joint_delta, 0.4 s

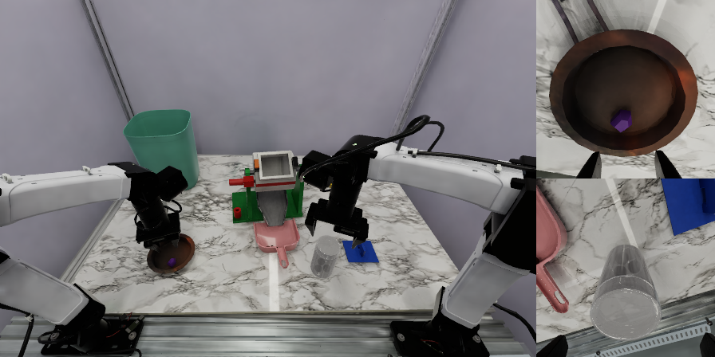R joints 54 97 88 -82 -1 74, 177 -162 154, -1 -1 -100, -37 -93 1, 94. L joints -30 83 55 -63 1 -50, 200 281 76, 1 -1 -100, 34 -94 1, 37. Camera -176 7 636, 77 -1 -64, 0 -100 1

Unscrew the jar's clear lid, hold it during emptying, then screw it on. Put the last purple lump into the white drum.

R507490431569499506501 L497528435581499498499
